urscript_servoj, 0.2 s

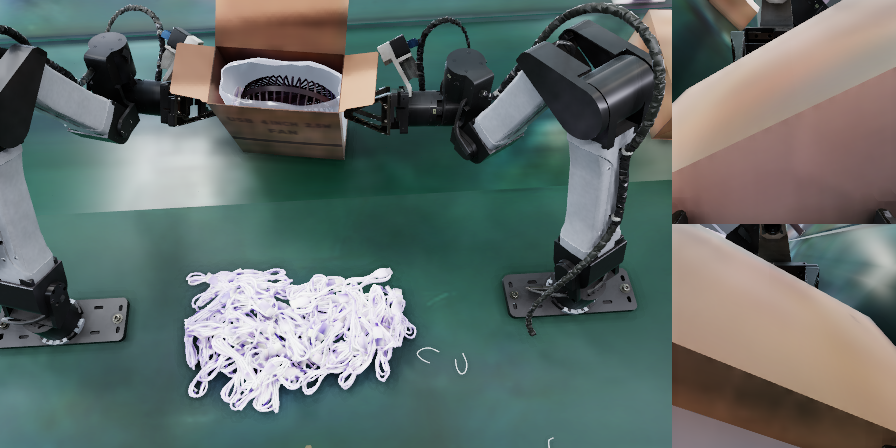R joints 29 115 39 70 -55 39, 300 -77 120, 10 99 -6, 71 -11 -69, 86. L joints -16 120 51 55 85 -31, 323 136 120, -18 -98 -2, -70 11 71, 85. Camera -235 -30 809, 43 -1 -90, -6 -100 -2
servoj([0.5020, 2.0057, 0.6829, 1.2193, -0.9652, 0.6858]) # right
rq_move(20) # right
servoj([-0.2708, 2.0872, 0.8852, 0.9642, 1.4790, -0.5475]) # left
rq_move(22) # left

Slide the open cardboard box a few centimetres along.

servoj([0.4577, 2.0780, 0.8520, 0.9871, -1.0826, 0.3297]) # right
rq_move(21) # right
servoj([-0.3015, 2.1215, 1.0605, 0.4662, 1.4209, 0.0475]) # left
rq_move(20) # left
